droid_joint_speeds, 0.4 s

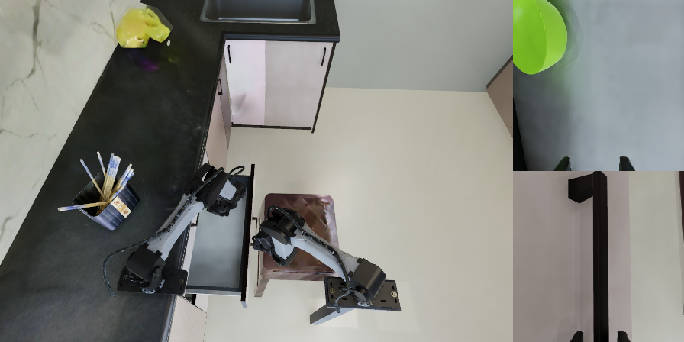R joints 52 192 84 63 5 60, 271 20 -349, 49 50 -71, 0 -82 -58, 22. L joints -26 182 107 -23 -36 -25, 385 235 -304, 16 58 -80, -1 -81 -59, 31. Camera -158 -16 907, 54 4 -84, 6 -100 -1

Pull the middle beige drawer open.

[0.00, -0.01, -0.01, 0.01, 0.00, 0.00, 0.75, 0.00, 0.00, 0.00, 0.00, 0.00, 0.00, 0.67]
